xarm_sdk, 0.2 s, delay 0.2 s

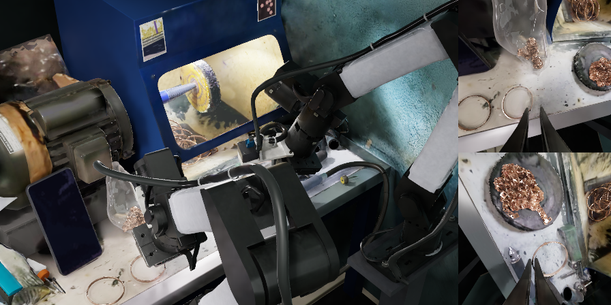R 262 -121 46, 35 19 -92, 90 -33 27, 3. L 243 149 49, 55 -19 -82, -17 -98 11, 15. Camera -409 531 807, 62 -50 -60, -62 -78 0
right.set_servo_cartesian([262.0, -121.1, 46.3, 163.4, -16.5, 74.8])
right.set_gripper_position(28)
left.set_servo_cartesian([242.8, 148.7, 48.6, 172.1, -34.4, -5.3])
left.set_gripper_position(137)

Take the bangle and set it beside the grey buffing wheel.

right.set_servo_cartesian([230.5, -115.0, 111.7, 164.2, -20.4, 72.0])
right.set_gripper_position(0)
left.set_servo_cartesian([241.5, 131.0, 92.4, 149.5, -31.0, 12.1])
left.set_gripper_position(132)
